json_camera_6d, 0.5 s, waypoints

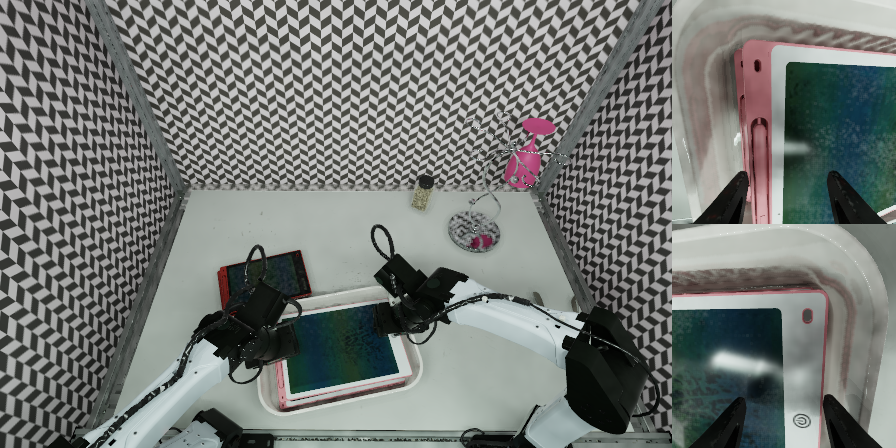R 118 231 844, -24 48 84, 96 -2 28, 55. L -112 263 795, 22 39 89, 93 -34 -8, 54. Camera 882, 0 -63 -77
{"right": {"position": [0.118, 0.231, 0.844], "rotation": [-0.149, -0.877, 0.457, 0.959, -0.016, 0.282], "gripper": 0.055}, "left": {"position": [-0.112, 0.263, 0.795], "rotation": [-0.276, -0.855, 0.440, 0.935, -0.345, -0.084], "gripper": 0.054}}

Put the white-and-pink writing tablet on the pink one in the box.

{"right": {"position": [0.083, 0.259, 0.880], "rotation": [-0.221, -0.878, 0.424, 0.949, -0.094, 0.301], "gripper": 0.055}, "left": {"position": [-0.104, 0.289, 0.847], "rotation": [-0.271, -0.866, 0.419, 0.954, -0.298, 0.001], "gripper": 0.053}}
